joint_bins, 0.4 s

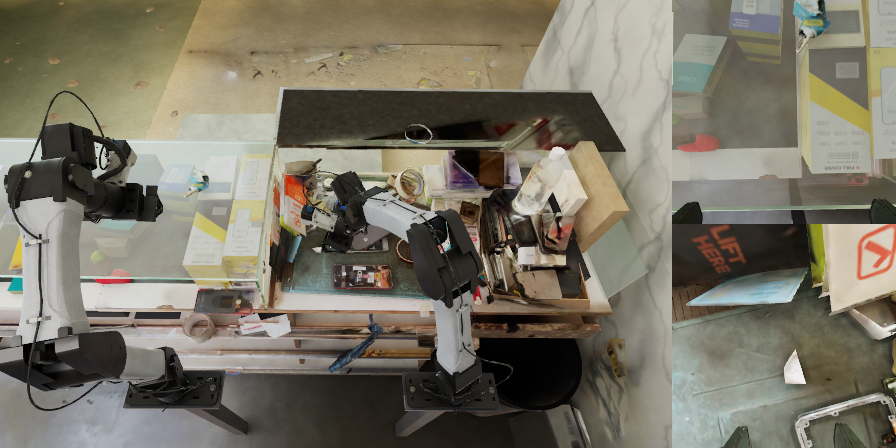R joints 30 117 84 -37 -21 -42, 364 -28 64, 9 46 -88, 97 -24 -3, 47. L joints 12 78 99 -84 6 11, 281 354 322, 47 -1 -88, -1 -100 1, 92. Camera -173 -45 938, 56 0 -83, 1 -100 1

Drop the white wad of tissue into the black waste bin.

128 128 128 128 128 128 133 128 128 128 128 128 128 255
